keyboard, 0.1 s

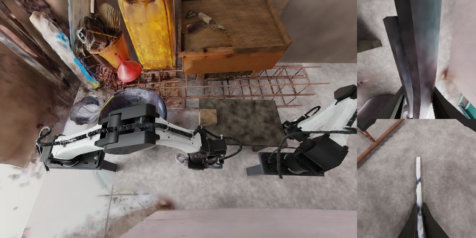R 685 858 335, 47 79 40, 64 1 -77, 12. L 71 701 103, 3 99 -16, -12 -16 -98, 46. Camera 872, -1 90 43, 100 1 0

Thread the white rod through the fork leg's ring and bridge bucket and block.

R> a5 r13 s3 k1 q1 j2 x12 L> a5 r11 w5 k2 q3 j1 x16
